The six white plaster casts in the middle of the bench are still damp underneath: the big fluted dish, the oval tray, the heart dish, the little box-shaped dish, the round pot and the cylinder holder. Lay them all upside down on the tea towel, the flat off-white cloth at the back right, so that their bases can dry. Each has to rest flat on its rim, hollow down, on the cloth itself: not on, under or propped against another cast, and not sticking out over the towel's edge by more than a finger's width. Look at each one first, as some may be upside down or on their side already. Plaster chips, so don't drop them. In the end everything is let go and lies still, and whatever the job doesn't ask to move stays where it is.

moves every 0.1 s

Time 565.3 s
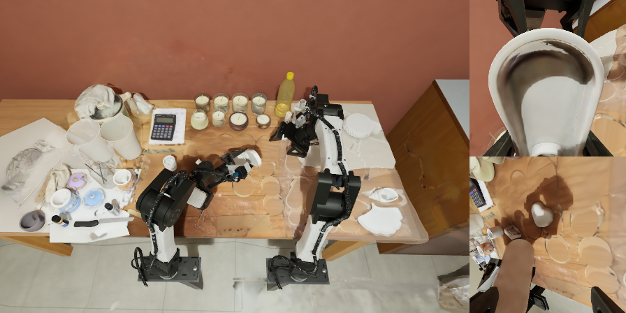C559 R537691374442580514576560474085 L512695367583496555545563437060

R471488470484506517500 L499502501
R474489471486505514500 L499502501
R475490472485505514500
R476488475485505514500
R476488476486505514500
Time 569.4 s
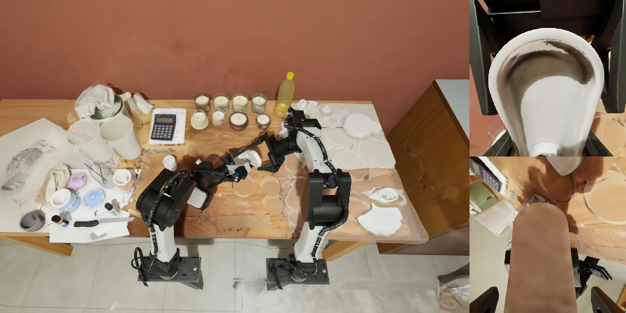C559 R513696363418557500544564436085 L512695367583496555545562436060

R496505508505501499500
R498503509505501499500
R500501509505501499500
R501501509504501499500
R501501508504500499500
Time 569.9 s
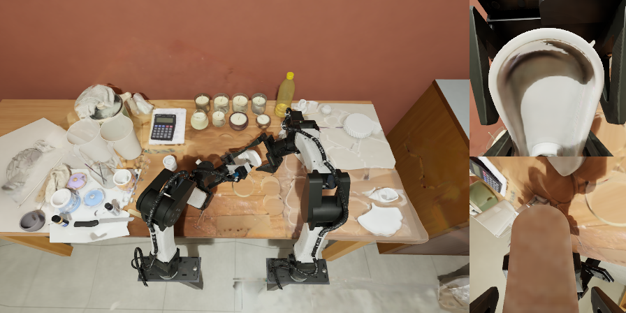C559 R512697363418557501543564436085 L512695367583496555545562436060

R501501507504500499500
R501501507504500499500
R501501505503500499500
R501501504
R501501502
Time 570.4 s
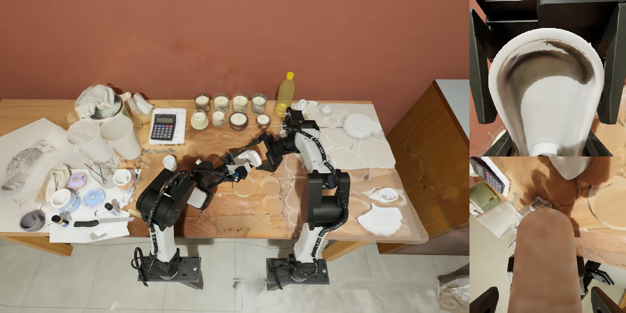C559 R512697365418557503543566438085 L512695367583496555545562436060

R501501501
hold
hold
R501500501500500500460
R500500501500500500460
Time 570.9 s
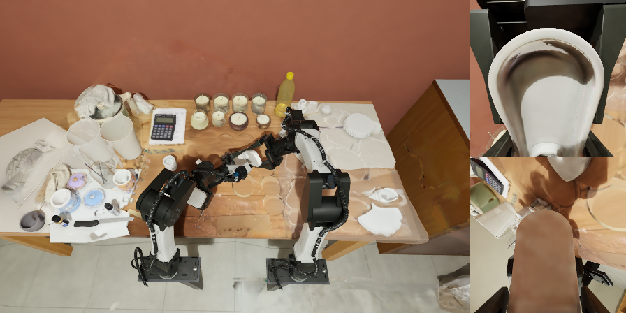C559 R512697365418557503544565438067 L512695367583496555545562436060

R500500501500500500479
R500500501500500500485
R500500501500500500485
R500500501500500500485
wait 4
L500500500500500500528
L500500499500500500528
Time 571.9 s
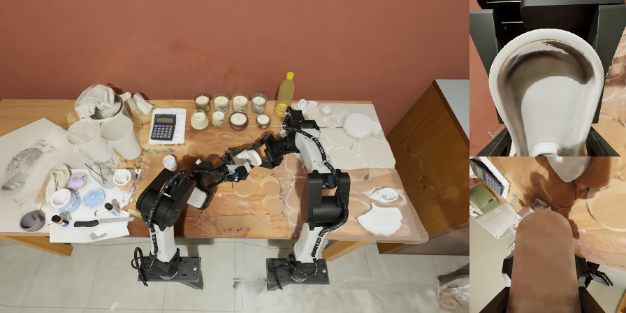C559 R512697365419558503544565438061 L512695368583496555545562436078

L500500499500500500518
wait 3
R509501502501500499490 L491501493498499501500
R519502504502501497490 L483501486497498502500
R533504506505502490490 L478503481491496505500
R545508505507503483490 L475501482487493508500
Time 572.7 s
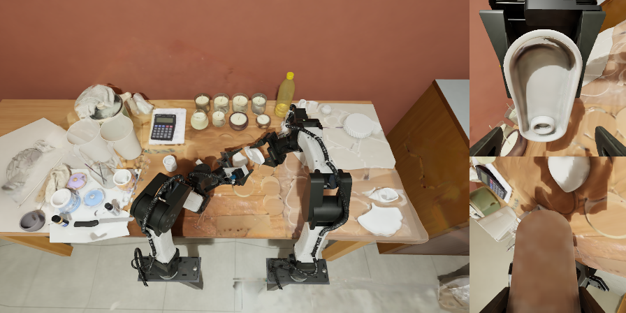C559 R517697367421561507546566441061 L508694364582499557545561435087

R536508501504502485490 L483502489489495507500
R537508498504501485490 L484512491487494509500
R540505498505501485490 L483525493483493510500
R548505499506502484490 L481525491482492511500
R552504500507502484490 L479519491484492511500
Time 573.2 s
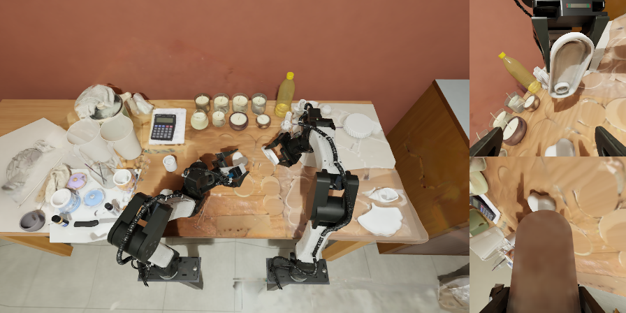C559 R532701370434573514555561443061 L504691361579510560545557431087

R551503500507501484490 L479521491484492511500
R550502500507501484490 L478523491483492512500
R537500498505500488490 L482522493486494510500
R537501498504500489490 L482518493486494509500
R540502500504499488490 L481514494487494509500
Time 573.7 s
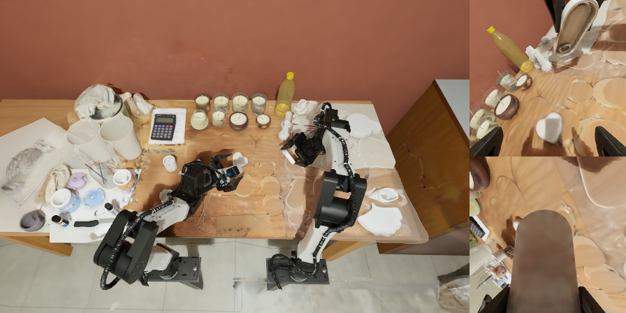C559 R548703372445581521562556445061 L499696359573528562545549425087

R547504502505500487490 L480508494487493510500
R538505500503500490490 L484503497491494508500
R538509500501500490490 L483505496490494508500
R540511503502500490490 L481509495487494509500
R547512505503500489490 L478507494486493510500
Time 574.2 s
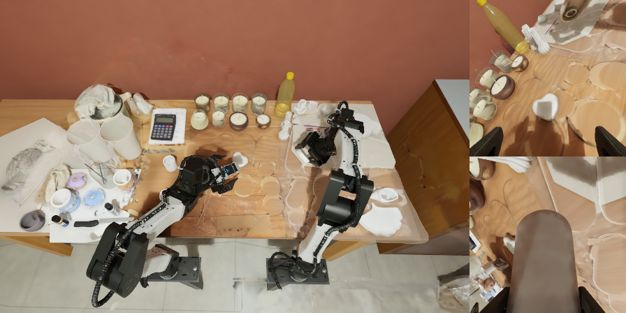C559 R563704373454585526567552447061 L494698359566542563546544423087

R538510502502500490490 L482503495490495508500
R539510504502500490490 L481505494489495509500
R541510507503500489490 L479509494487494510500
R549511510504500488490 L477507495486493510500
R541510507504501490490 L481504494489495508500
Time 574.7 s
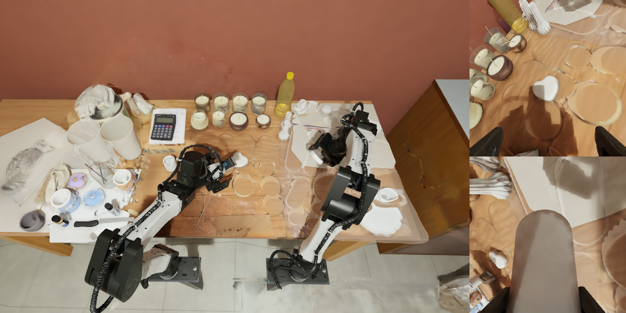C559 R577707374463588528570547446061 L488699359557555561548538421087

R541510508504500489490 L481506494488495509494
R542509509504500489490 L480507494487495509494
R550511512505500488490 L478506496486494510500
R542510509504501489490 L482508495488495509500
R542510508504501489490 L482513494486496510500
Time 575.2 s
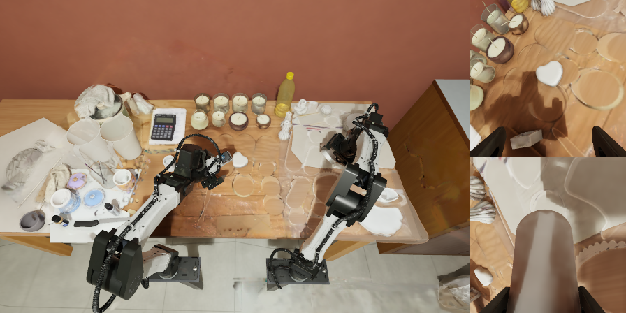C559 R591710377472590532573542447061 L483698360549565558551533421082

R543509510504500488490 L480515494484495510500
R551510513505500487490 L478513497483494511500
R543509510504501489490 L482511496486496509500
R544510509504501488490 L482512495485496509500
R545509511505501487490 L481513494484495509500
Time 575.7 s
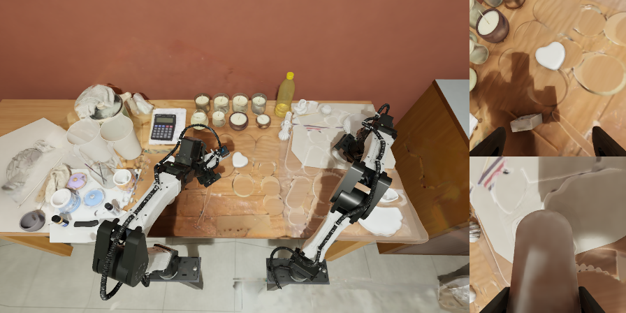C559 R603713380480591536576538448061 L479700363539577551554526420082

R552510515506501485490 L479512497483494510500
R544509511505501488490 L483510494486496509500
R545509511505502487490 L483511494485495509500
R547509513505502486490 L483512494484495509500
R553510516507502484490 L481513498482493510500
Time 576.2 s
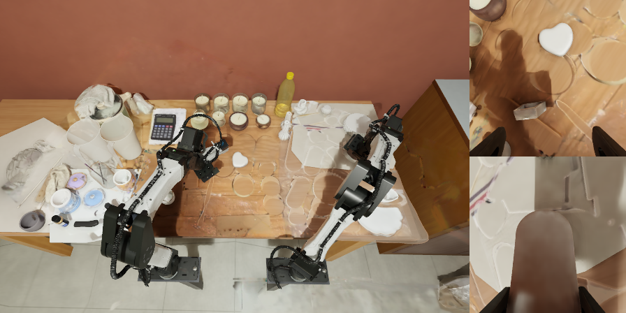C559 R617716384490591541579532448061 L475702366529586543556521420082

R545508513506502486490 L483511494485494508500
R547509512506503484490 L483512493484494508500
R550508515507503482490 L483512493482493509500
R556510519508503480490 L482512497481492510500
R559514520510504477490 L481514498478491512500
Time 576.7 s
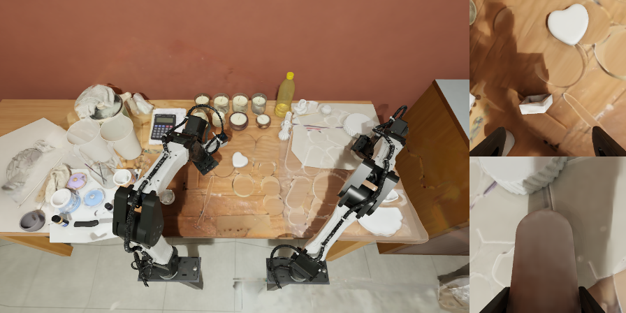C559 R630721388503589546582524448061 L471705372518593532560516421082

R561514521511505474490 L479516496475490513500
R549508516510504477490 L481514492478491511500
R541511513510505476490 L481515490476491512500
R537513511511506475490 L481515488474490513500
R531511508510506476490 L482517495474489514500
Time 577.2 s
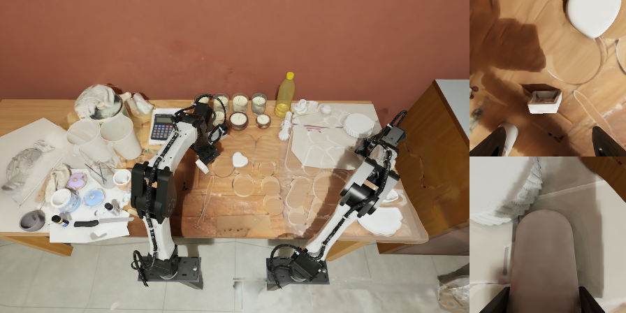C559 R641729392522582553584511447061 L469709380505598517566509426082

R527499509510505478490 L482520491474490513500
R526488510510505480490 L482519485475491512500
R521486508508504484490 L483512480479494510500
R517485507507503488490 L485510478483496508500
R514485506505502490490 L486509478486497506500
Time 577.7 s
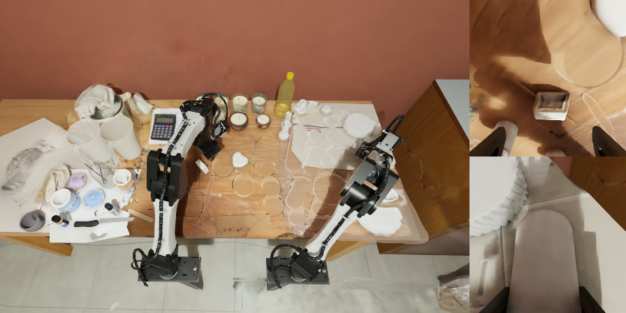C559 R645730393533576556584504445061 L467715383496600502571505430082

R511487504504502491490 L488510481488498505500
R510489503504502492490 L489512484489498504500
R509490502503502493490 L489512486490498504500
R507489503503501495490 L490512487490498504500
R505488504503501496490 L490511488491499504500
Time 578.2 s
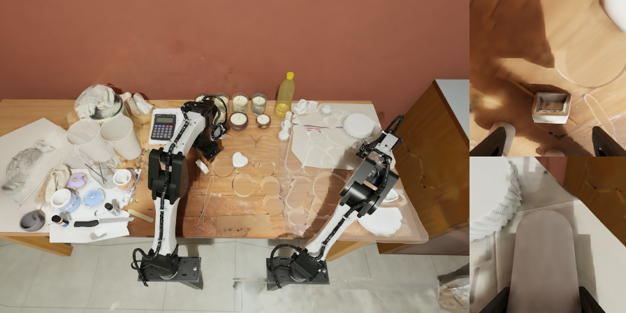C559 R647730393538573556583500444061 L466718383495600499572503430082

R503490503503500497490 L491509488491499503500
R501492502 L491506487492499503500
R499494501 L491504487492499503500
R499494500 L491504487492499503500
R499494500 L492504487492499503500
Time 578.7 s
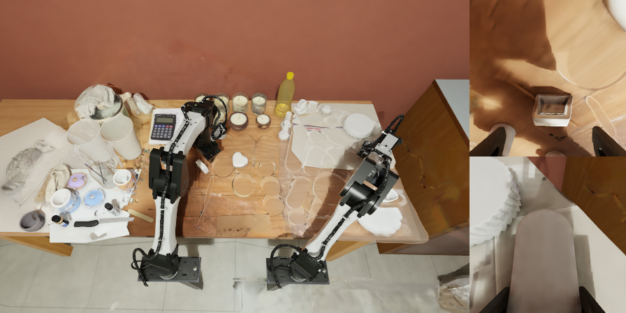C559 R648729393540572557583499444061 L466719384494600499572503431082

R499494501 L491504486492499503500
R499495501 L492504485492499503500
R499498500 L494502486493500503500
L496501489495500502500
L498501493497500501500
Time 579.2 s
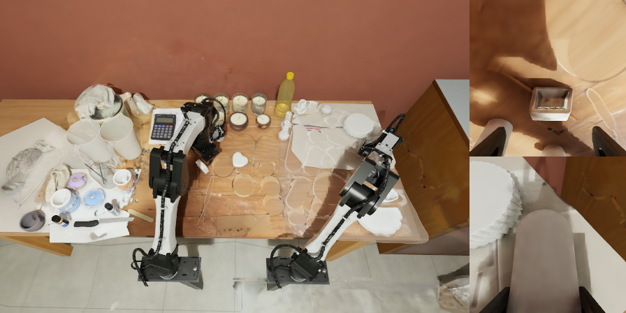C559 R648727393540571558583499444061 L464720381492599493572501431082

L500500496
L500500498
hold
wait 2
R500506500 L499510498
R500511500 L498518496500502500500
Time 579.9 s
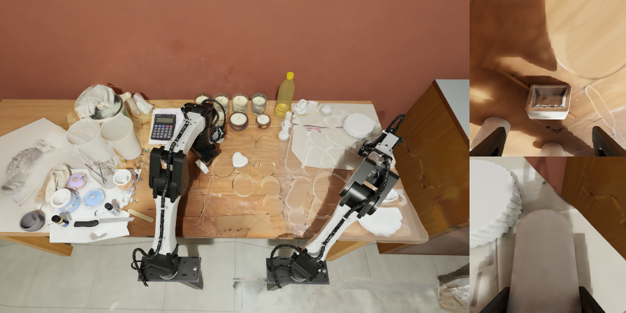C559 R648728393540571558583499444061 L463722379491599490572500431082

R500511500 L499517498
R501513501 L500513505504502499500
R501515502 L501509510507502498500
R501517502 L500510508506502498500
R501518501 L500507508506502498500
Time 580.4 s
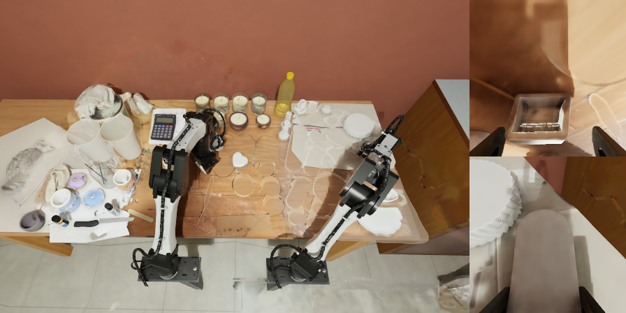C559 R648728393541570559583499444061 L462730376490599486572498431082

R500520500 L500503511507502498500
R500521500 L501502511507502498500
R500522499498500502490 L501502509506503498500
R500523500498500502490 L501502509506503498500
R500522499498501502490 L501501508506503498500
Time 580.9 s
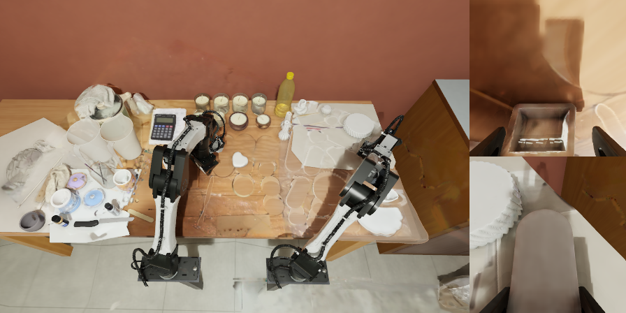C559 R648728393541569559583499444061 L462733376490599487572498431082

R500523499497501502490 L500501509506502499500
R500523499497501502490 L500498509505502499500
R499523499497500502490 L501496509506502498500
R499523499497500503490 L501495509505502498500
R500522499497500503490 L501495508505502498500
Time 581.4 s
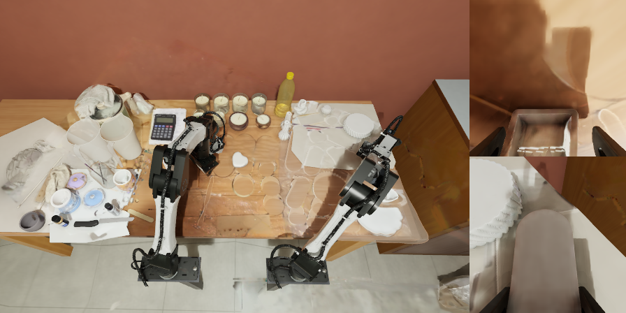C559 R648729394541570559583499444061 L462734376490599488572499431082

R500518499498500502490 L501495508505502498500
R501508500 L501495508505502498500
R501503500 L501495507504502499500
R501503499 L501494505504502499500
R501503499 L501493504503501499500
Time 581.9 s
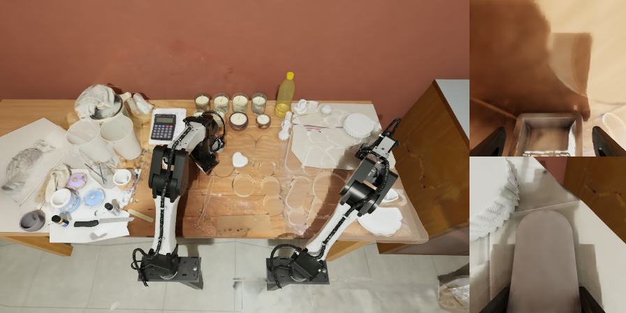C559 R648733393540571558583499444061 L462734378491599490571500430082

R500503499 L501494502
R500503499 L501495502
R500503499 L501498501
R500503499
R500503499
R500502499
R500503499
R500502498
R499503498
R499502498
R499502498
R499502498
R499502498
R499502498
R499502498
R499502498
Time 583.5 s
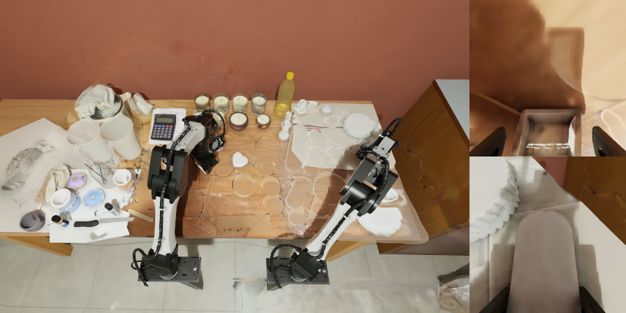C559 R648733394540570558583499444061 L462733378491599492571501429082

R500501499 L500500500500500500460
R500500500 L500500500500500500460
L500500500500500500479
L500500500500500500485
R500499500499500501520 L500500500500500500485
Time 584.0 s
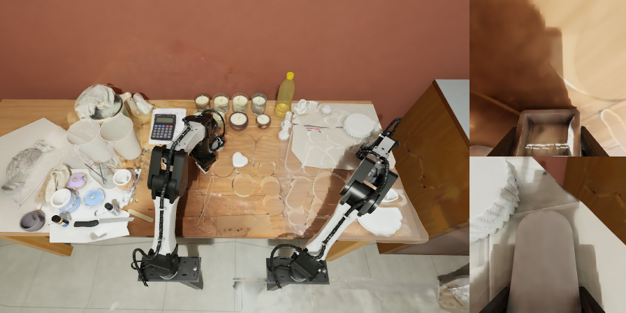C559 R648733394540571558583499444061 L462733378491599492571501429055

R500499500499500501520 L500500500500500500485
R500498500499500501515 L502490499500498499490
R500496500 L504480499500496498490
R496485496 L508474497499490495490
R492475493 L512472494498484491490
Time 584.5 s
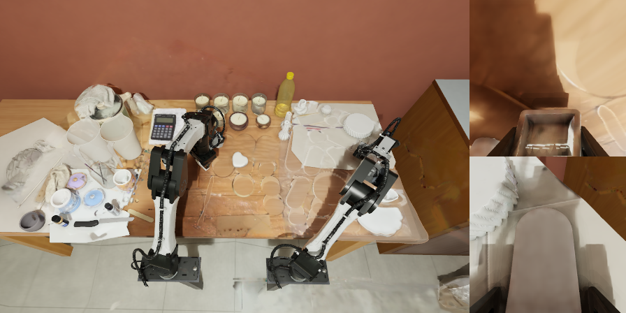C559 R648734393539572557583499444080 L463729380493600494574501433055

R482467487505499502500 L516476490497481489490
R472459481509499504500 L518478488496481488490
R467449482514498504500 L518480489496482488490
R478450494515498502500 L514484491497486490490
R478450498517498501500 L516485492496487490490
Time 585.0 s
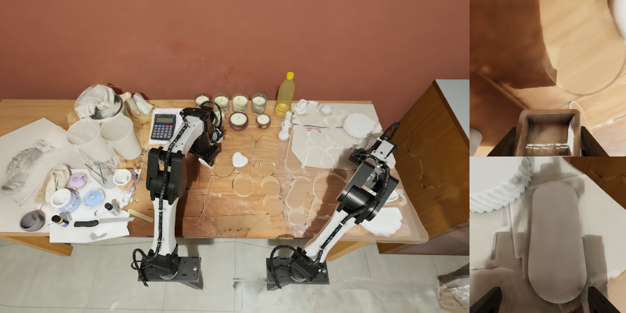C559 R638728385534574558583506444080 L467723378504600491585492448055

R474453497518497501500 L519484492496486490490
R464455491519497503500 L522482492496484489490
R474456498518497501500 L519486492496488491490
R473453501519497500500 L521485491496488490490
R469454500519497500500 L525484491496487489490
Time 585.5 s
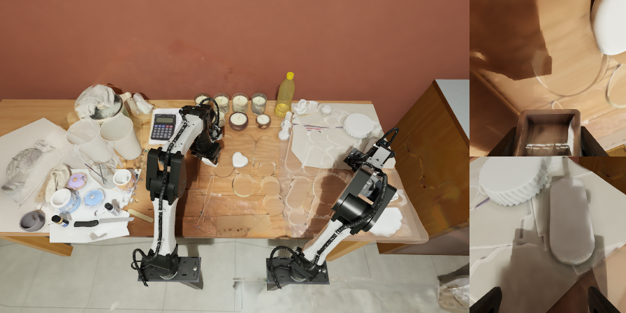C559 R628723379529570566582516446080 L471721377513599490591484462055

R459457494518496501500 L530483491495486488490
R469459499516496500500 L526484491496489490490
R470458500517497499500 L530484491496489489490
R468461497517497500500 L531484490495488489490
R459463490517497501500 L535483490494487488490
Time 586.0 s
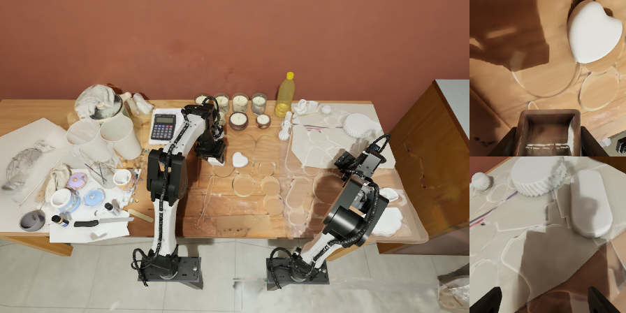C559 R615718374525565572582524449080 L478718375522597488594475477055

R469464496516497500500 L529485491496490490490
R470462497516497500490 L531485491495490489490
R467464496517498500490 L532485491494488488490
R458467490516497501495 L536484491494487487490
R469468494515497500500 L530486493496490489490
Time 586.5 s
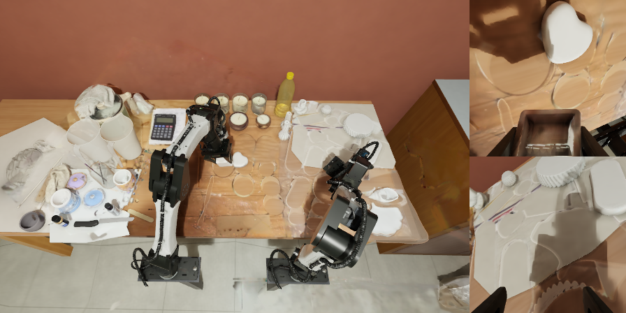C559 R601714369521560577583531453070 L486716372532594485594467492055

R472467495515498500500 L532485494496490489490
R469469493516499501500 L534486495495489488490
R458471487516498502500 L538486494494488487490
R471472492514499500500 L532488496496491488490
R474471492514501500500 L533487496495490488490
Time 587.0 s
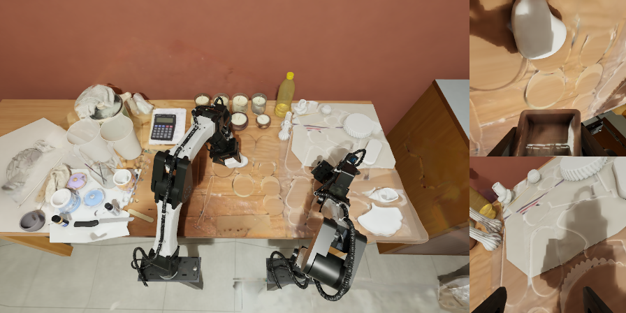C559 R587709365516553583583538459070 L494714370540590484591460506055

R473473491514502501500 L534486495494489487490
R463476485514501502500 L537485494493488486490
R475476490513502501500 L531487494495492488490
R477478489513503501500 L531487493494491488490
R474481487513503502500 L531487493492491488490
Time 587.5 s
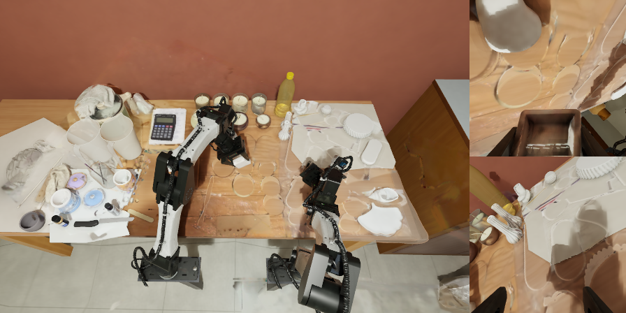C559 R574706361513547587583543464070 L503711369550585484586454521055

R465481483514502503500 L535487492491489487490
R477479489513503502500 L530488493493492488490
R480481489513504503500 L530487492492492488490
R477485486512504504500 L530485493491491487490
R467486482512503505500 L533484492490491486490
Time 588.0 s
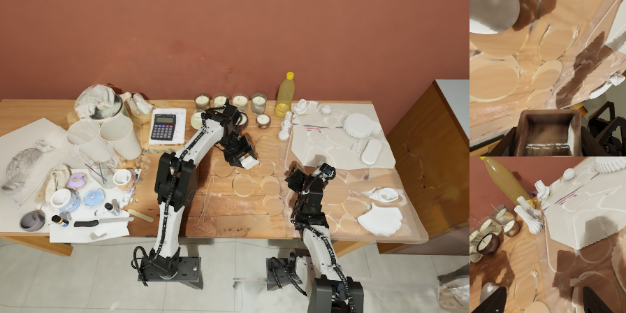C559 R559703356508539592583549472070 L511709367558580482579451537055

R466483483514504506500 L536482491488490485490
R469486483514505507500 L538480490487490485490
R479491484512507506500 L534480491488491486490
R480486487514507508500 L529481492489492487490
R479479490518508509500 L525483493491494488490
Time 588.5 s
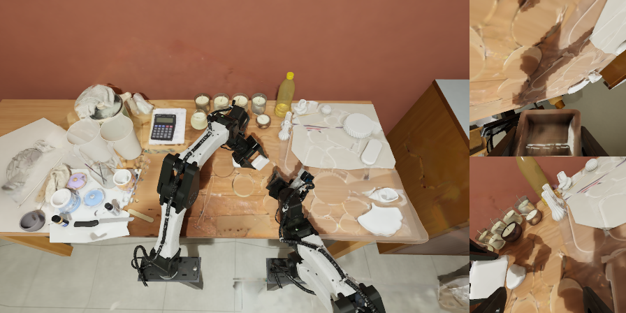C559 R542702351502532595582553480070 L520706364567571480569450553055

R479478491519507510500 L521484494492495489490
R485479494518507511500 L517487494495498491490
R491480497516508511500 L513488494497500492490
R493478499515507511500 L511490494499501493490
R493478499514506511500 L510491494499502493490
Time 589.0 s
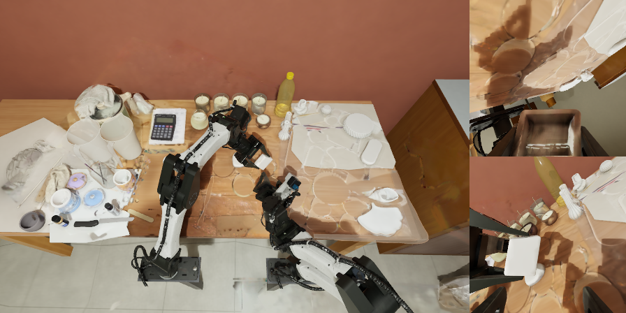C559 R532701349502522597581557485070 L522705364570569480564452559055

R497479498513505511500 L510491494500502493490
R499481500512504510500 L510491494500502493490
R501483502510504509500 L508492494500502494490
R500486503508503507500 L506493497500501496490
R499486504507502507500 L503496499
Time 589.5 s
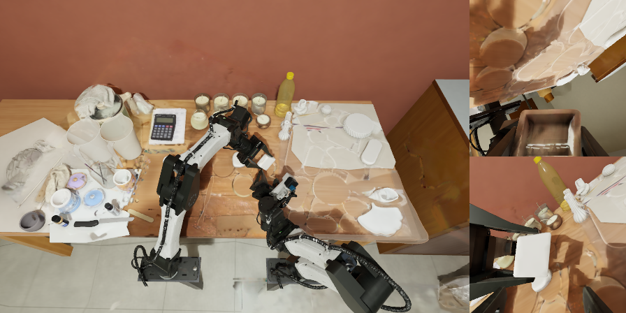C559 R530700351504518598579560486070 L525703362573564479562448559055

R497484505507502507500
R498482504508502507500
R499479502508502508500
R500478501508502508500 L499502500
R501478500508502508500
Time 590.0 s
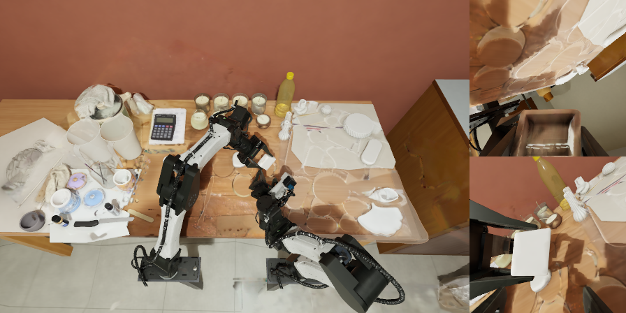C559 R529701352504518598579559486070 L525703362574564478562448559055

R500479500508501507500
R501479500508501507500
R501482500507501507500
R501487500505501505500
R500494500502501503500
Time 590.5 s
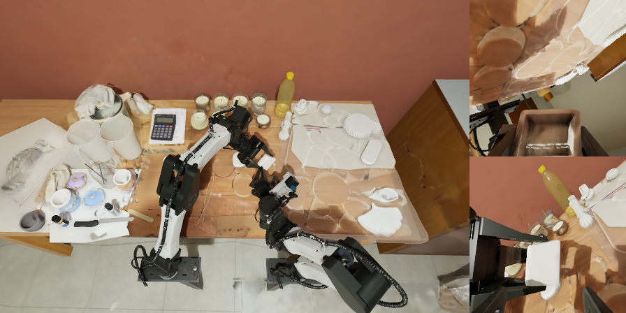C559 R529696352505511599575565489070 L525703362574564478562448559055

hold
hold
hold
hold
hold
hold
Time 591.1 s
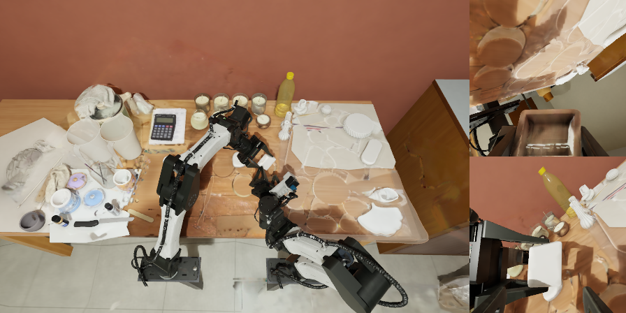C559 R529696352505511599574566489070 L525703362574564478562448559055

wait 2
R499503509
R499503516499500500500
R498504521498500501500
R499502520
R497501517500498502500
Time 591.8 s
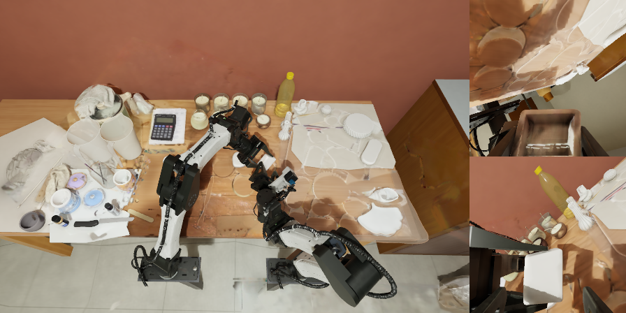C559 R529697357508513599574565485070 L525703362574564478562448559055

R497502514501497502500
R497502513501497502500
R498501512501497502500
R497499509501498501500
R497500509
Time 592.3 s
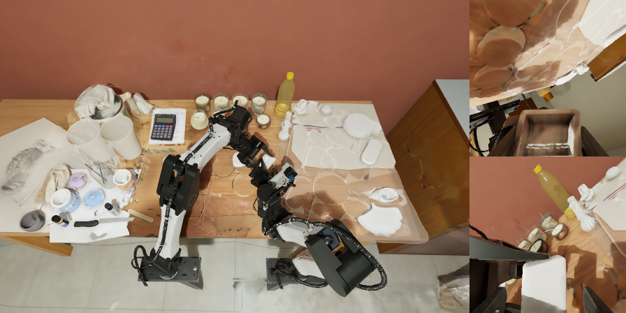C559 R529697361508513599574566486070 L525703362574564479562448559055

R498501510
R498502509
R498501507 L500499498
R498502504500497500500 L500499498
R497502504500497500500 L500499498
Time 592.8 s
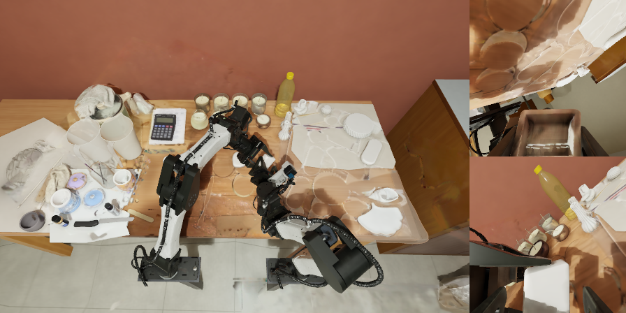C559 R529697362508513599573567486070 L525703363573565479562448559055

R498502504 L501498498
R499502504 L501498498
R498502503 L501497499
R498502502 L501497498
R498502501 L501498498
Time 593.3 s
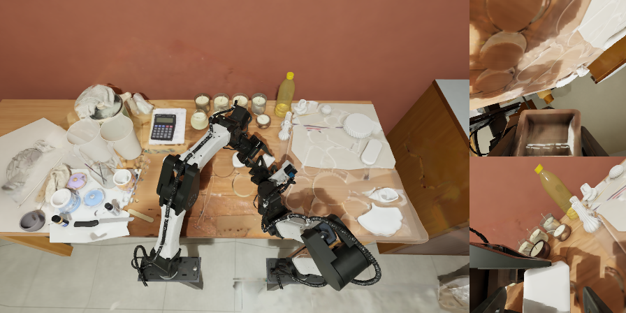C559 R529697363506512599573567487070 L525703363573565480562448559055

R499502500 L501498498
R499502500 L502498498
R499502500 L502498498
R499502500 L502498498
L501498498
L501498498
L502498498
L502498498
L501498498
L501498498
R500502500499499499460 L501498498
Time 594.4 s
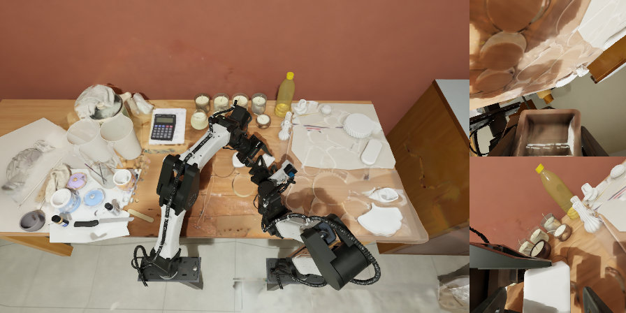C559 R529697364506512599573567488061 L525703363574564479562448559055

R500502499499499499460 L501498498
R502505498498500499478
R499502498500499500487
R499502498500499500487
R499502498500499500487
R499502498
R500502498
R500502498
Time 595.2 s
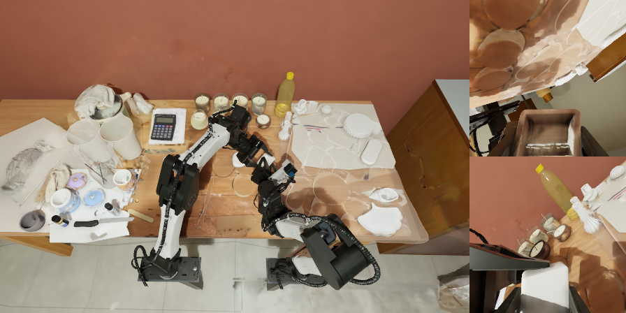C559 R529697364506512599573567487043 L525703363574564479562448559055

R500502498
R500502499
hold
hold
R499502499
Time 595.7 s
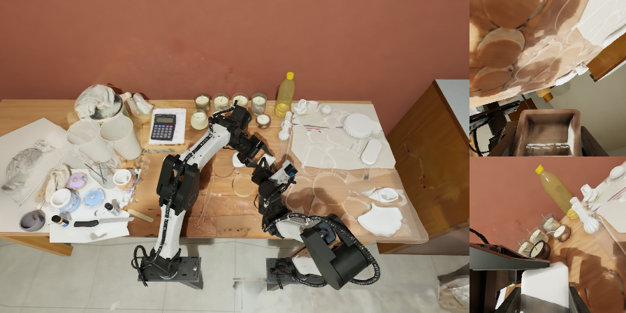C559 R530697363506512599573567487043 L525703363574564479562448559055

R499502500
hold
hold
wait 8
L500501500500500500526
L500501500500500500526
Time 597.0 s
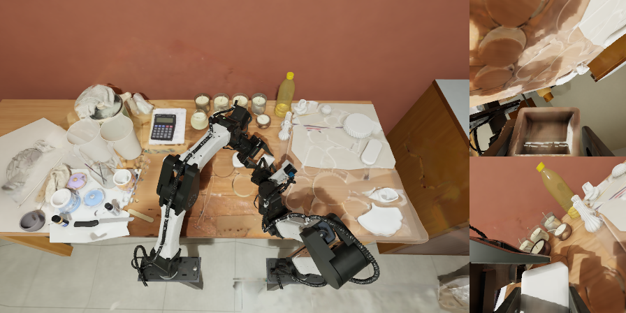C559 R529698363505512599573567488043 L525703362574564478562448559062

L500501502501500500518
R505495500501504501490 L501500503
R505494500501504501490 L501500503
R506495500501504501490 L501500503
R512493498500504501490 L489496504502499501500
